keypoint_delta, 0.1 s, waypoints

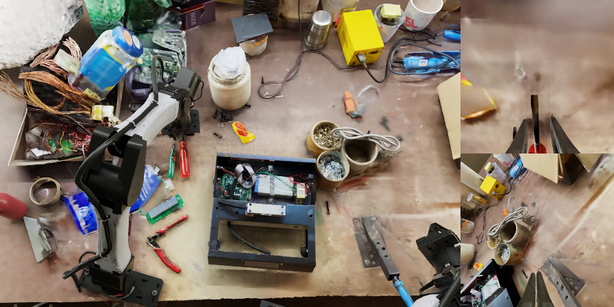R 413 785 146, 20 64 74, 66 48 -58, 0. L -132 1005 458, 0 99 12, 100 -1 8, 22. Camera 1019, 0 93 36, 100 0 0

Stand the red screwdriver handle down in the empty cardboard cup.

R500500500500500500500500500 L500500501493500498507500499
